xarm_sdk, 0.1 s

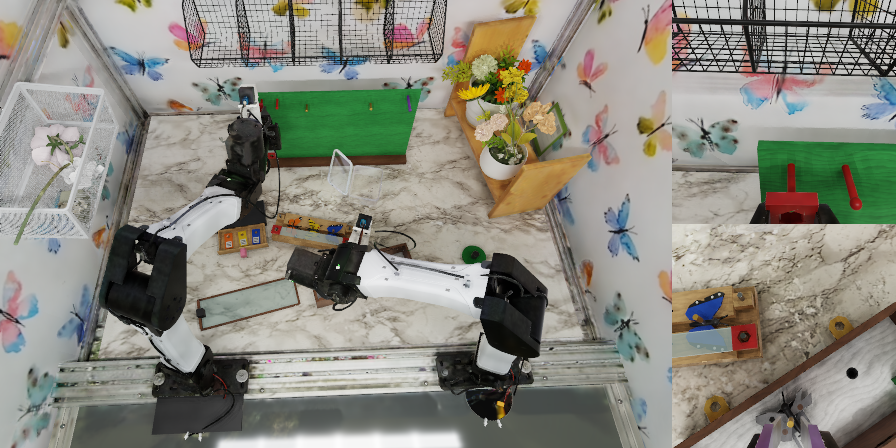R 218 -34 115, 57 -18 -80, -34 -94 -2, 28. L 524 172 250, 99 1 -15, 1 -100 1, 22. Camera -91 16 901, 45 -1 -89, -3 -100 0
right.set_servo_cartesian([218.2, -33.5, 114.5, -178.4, -36.4, -20.6])
right.set_gripper_position(251)
left.set_servo_cartesian([523.9, 172.2, 250.0, 175.6, -81.3, 4.9])
left.set_gripper_position(197)

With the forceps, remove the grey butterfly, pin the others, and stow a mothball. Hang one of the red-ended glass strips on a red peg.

right.set_servo_cartesian([218.2, -33.5, 114.3, -178.6, -36.5, -20.7])
right.set_gripper_position(233)
left.set_servo_cartesian([526.9, 171.2, 235.5, 181.5, -79.8, -1.0])
left.set_gripper_position(153)
